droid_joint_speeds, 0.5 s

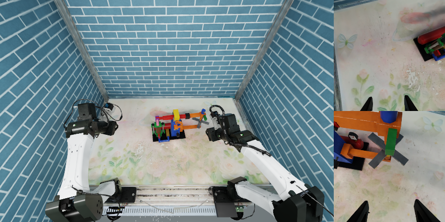R joints 17 60 49 -38 2 0, 289 -219 189, 63 16 -76, 28 -96 3, 59. L joints 13 64 70 -62 16 22, 279 322 260, 59 -15 -79, -24 -97 0, 40. Camera -123 35 861, 64 0 -77, 0 -100 -1

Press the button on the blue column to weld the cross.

[-0.72, 0.03, 0.40, -0.54, -0.41, -0.51, 0.36, 0.00, 0.00, 0.00, 0.00, 0.00, 0.00, 0.57]
